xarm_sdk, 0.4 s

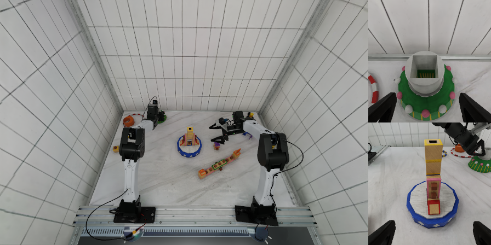R 410 -111 155, 0 95 -32, 100 -1 -1, 91. L 637 260 92, 85 0 -53, 0 -100 -1, 73. Camera -129 61 893, 65 0 -76, 0 -100 0
right.set_servo_cartesian([409.9, -111.2, 154.7, -178.2, -71.4, 87.9])
right.set_gripper_position(843)
left.set_servo_cartesian([636.7, 259.9, 91.9, -178.7, -57.7, -1.2])
left.set_gripper_position(669)

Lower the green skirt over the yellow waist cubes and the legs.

right.set_servo_cartesian([409.9, -111.2, 154.9, -178.4, -71.4, 88.1])
right.set_gripper_position(847)
left.set_servo_cartesian([650.7, 265.8, 95.2, -179.1, -60.3, 0.0])
left.set_gripper_position(672)
